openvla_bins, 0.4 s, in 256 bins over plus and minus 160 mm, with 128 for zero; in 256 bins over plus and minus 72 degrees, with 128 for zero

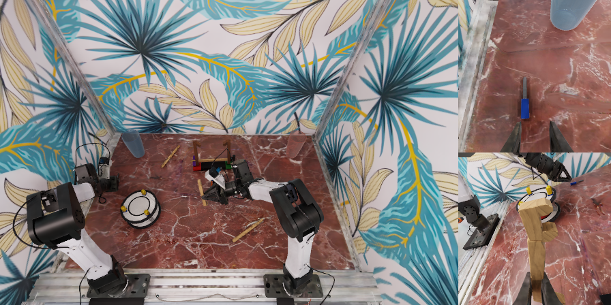R -98 177 870, -95 29 12, -4 -50 86, 11. L -529 130 991, -4 -6 100, 100 -4 3, 29. Camera 911, 2 -63 -78

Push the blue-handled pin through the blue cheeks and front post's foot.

128 128 128 128 128 128 0 129 128 128 128 128 128 82
